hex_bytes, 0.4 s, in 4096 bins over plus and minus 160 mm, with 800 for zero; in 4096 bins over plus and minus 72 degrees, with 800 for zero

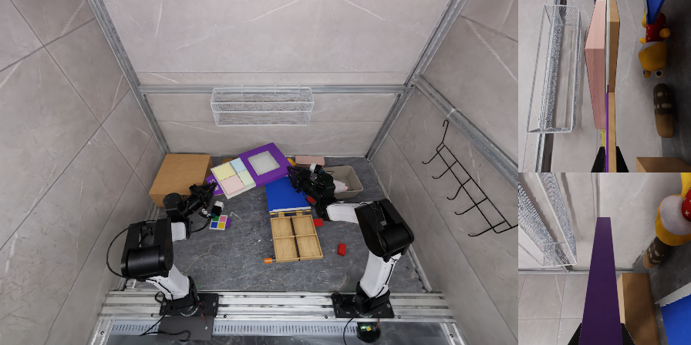R 129 691 595, -62 3 78, 3 100 -1, 23. L -190 700 522, 64 1 77, 0 100 -1, 4. Camera 892, 0 76 65, 100 0 0

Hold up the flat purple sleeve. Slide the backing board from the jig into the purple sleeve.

7BB7FE83B7F986F800FFF7F98018008007FC7FDFFF
